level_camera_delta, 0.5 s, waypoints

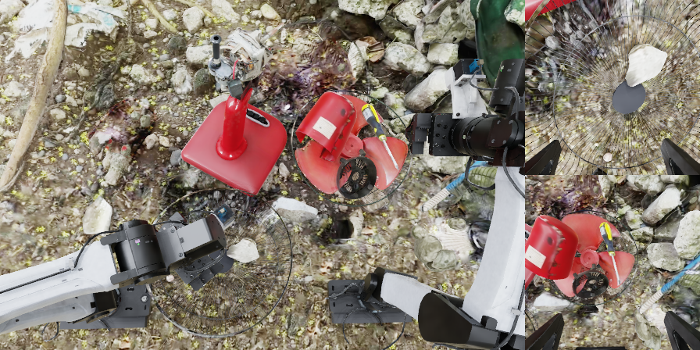R 345 575 280, -1 88 47, 100 0 2, 95. L -87 765 95, 22 96 18, 65 -1 -76, 92. Camera 883, 5 95 32, 100 -6 0

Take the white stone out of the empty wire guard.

R500500500500500500501 L583570501504509496501
